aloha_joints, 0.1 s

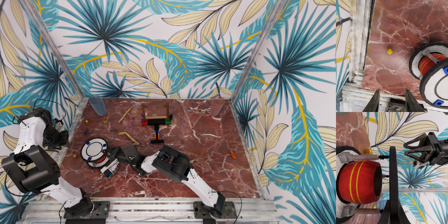R joints 62 138 76 60 -12 -91, 256 265 110, 27 96 -3, 1 3 100, 9. L joints 31 96 84 -77 1 14, 261 458 157, 0 0 -100, 29 -96 0, 36. Camera -110 -60 911, 63 -2 -78, 0 -100 2
[0.535, 1.680, 1.461, -1.345, 0.013, 0.245, 0.38, 1.089, 2.414, 1.333, 1.053, -0.207, -1.592, 0.09]

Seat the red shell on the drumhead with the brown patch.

[0.536, 1.680, 1.461, -1.345, 0.013, 0.245, 0.39, 1.093, 2.435, 1.341, 1.095, -0.203, -1.589, 0.00]
